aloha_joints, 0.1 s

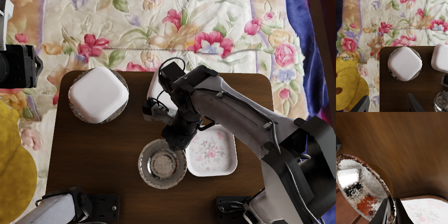R joints 37 101 66 -65 -24 -21, 164 -15 69, -40 23 -89, 73 -51 -46, 12. L joints 12 76 98 -84 6 10, 272 273 317, 47 0 -88, 0 -100 -1, 53. Camera 64 7 747, 27 -1 -96, 1 -100 1
[0.202, 1.319, 1.709, -1.466, 0.102, 0.183, 0.58, 0.642, 1.764, 1.146, -1.143, -0.419, -0.373, 0.13]

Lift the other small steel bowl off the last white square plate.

[0.202, 1.319, 1.709, -1.466, 0.102, 0.183, 0.59, 0.686, 1.798, 1.127, -1.058, -0.434, -0.347, 0.00]
